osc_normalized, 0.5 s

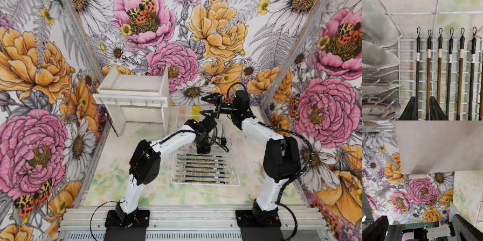R 443 -53 320, 17 99 -2, -5 -1 -100, 87. L 295 -83 131, 6 -37 -93, -100 3 -7, 18. Camera -128 59 873, 65 0 -76, 0 -100 0

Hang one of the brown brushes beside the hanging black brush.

[-0.002, 0.032, -0.003, 0.005, -0.015, 0.016, -0.85, 0.008, -0.032, -0.016, 0.005, -0.012, -0.005, 0.63]
